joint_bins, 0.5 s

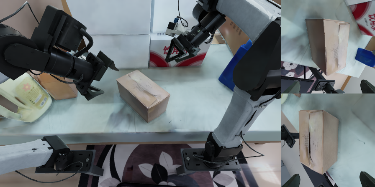R joints 5 107 109 -94 -36 -34, 323 -149 235, -8 59 -81, 60 -62 -51, 91. L joints -38 61 67 -59 7 -82, 204 93 247, 40 -47 -79, 52 -59 61, 91. Camera -87 -17 557, 60 0 -80, -1 -100 -1

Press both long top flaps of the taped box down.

128 128 129 128 128 128 254 129 128 129 127 128 129 255
